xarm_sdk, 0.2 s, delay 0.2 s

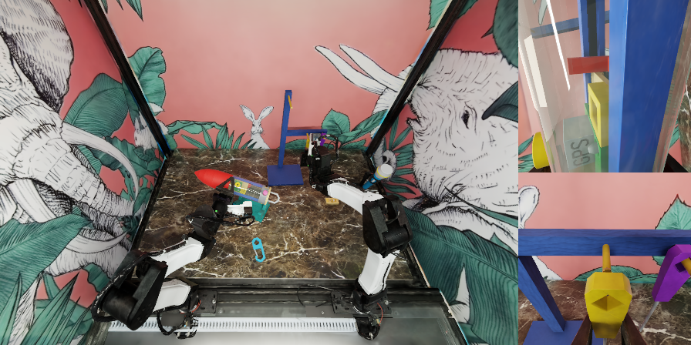R 556 -164 221, 97 3 -25, 3 -100 1, 23. L 356 163 228, 94 -33 6, 11 15 -98, 70. Camera -106 52 886, 62 0 -78, 0 -100 0
right.set_servo_cartesian([556.4, -164.0, 220.7, 178.4, -75.4, 3.3])
right.set_gripper_position(206)
left.set_servo_cartesian([356.4, 162.7, 228.1, -86.4, 10.1, -108.5])
left.set_gripper_position(643)

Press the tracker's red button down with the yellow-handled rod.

right.set_servo_cartesian([563.1, -163.8, 221.3, 176.6, -75.3, 5.6])
right.set_gripper_position(0)
left.set_servo_cartesian([356.4, 162.8, 228.0, -86.5, 10.1, -108.5])
left.set_gripper_position(272)
